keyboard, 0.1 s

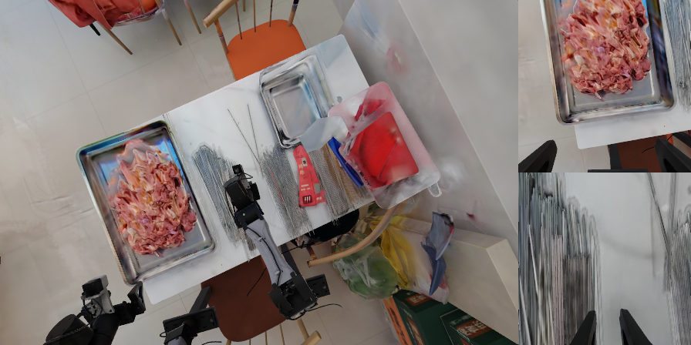R -56 968 2, -9 91 40, 96 -2 27, 23. L -381 717 -294, -11 90 43, 96 -1 26, 92. Camera 1031, 0 100 5, 100 0 0

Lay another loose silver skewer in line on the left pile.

R> d4 w14 i1 e1
